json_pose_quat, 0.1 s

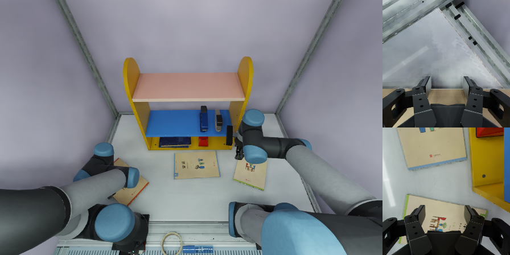R 336 -197 143, 11 0 -99, 98 -14 11, 62. L 172 470 21, -30 23 -93, 60 80 0, 50. Camera -133 32 898, 64 1 -77, 0 -100 -1
{"right": {"position": [0.336, -0.197, 0.143], "rotation": [0.035, 0.754, 0.655, 0.041], "gripper": 0.062}, "left": {"position": [0.172, 0.470, 0.021], "rotation": [0.182, -0.309, -0.931, -0.062], "gripper": 0.050}}

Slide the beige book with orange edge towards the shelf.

{"right": {"position": [0.336, -0.197, 0.144]}, "left": {"position": [0.184, 0.456, 0.022], "rotation": [0.182, -0.296, -0.936, -0.056]}}
